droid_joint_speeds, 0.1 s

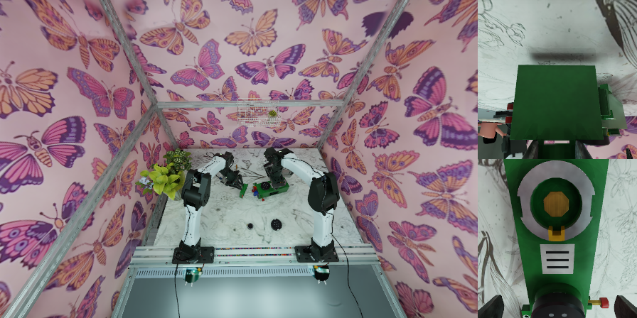R joints 26 118 102 -73 0 102, 358 -127 111, 1 1 -100, -97 -25 -1, 91. L joints -20 124 97 -66 41 -86, 343 63 90, -25 -60 -76, 92 -39 0, 29. Camera -114 77 889, 65 0 -76, -1 -100 0

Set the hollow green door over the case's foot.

[0.00, 0.00, 0.00, 0.00, 0.00, 0.00, 0.00, -0.03, 0.05, 0.03, 0.05, 0.04, -0.04, 1.00]
